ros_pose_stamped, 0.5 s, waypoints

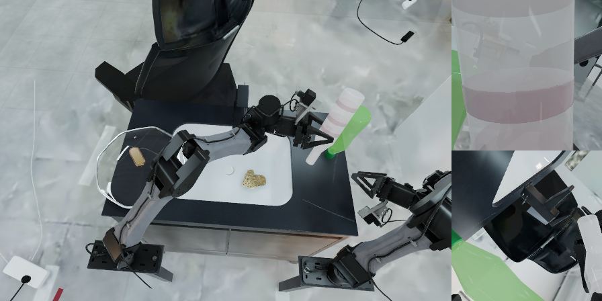R 258 -366 127, 55 79 -28, -43 55 72, 91. L 327 -242 240, -20 -98 8, -89 22 40, 52. Camera -101 25 864, 49 2 -87, 7 -100 2
right_pose: {position: {x: 0.2580, y: -0.3660, z: 0.1269}, orientation: {x: -0.047, y: 0.798, z: 0.473, w: 0.370}}
right_gripper: {position: 0.0913}
left_pose: {position: {x: 0.3270, y: -0.2424, z: 0.2400}, orientation: {x: 0.526, y: -0.427, z: 0.340, w: 0.652}}
left_gripper: {position: 0.0522}

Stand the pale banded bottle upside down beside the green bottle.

right_gripper: {position: 0.0916}
left_pose: {position: {x: 0.3470, y: -0.2614, z: 0.1467}, orientation: {x: 0.402, y: -0.458, z: 0.536, w: 0.584}}
left_gripper: {position: 0.0123}
